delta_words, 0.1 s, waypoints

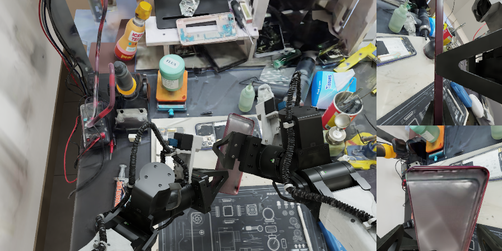R 96 655 285, -54 69 47, 80 60 5, 94. L 67 675 243, 80 33 50, 57 -69 -45, 8. Camera 811, 0 88 47, 100 0 0

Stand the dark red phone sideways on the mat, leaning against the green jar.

R right 10 up 17 near 12 tipnear 1 open 1 L right 8 up 14 away 2 tipaway 3 cw 1 tipright 2 close 8
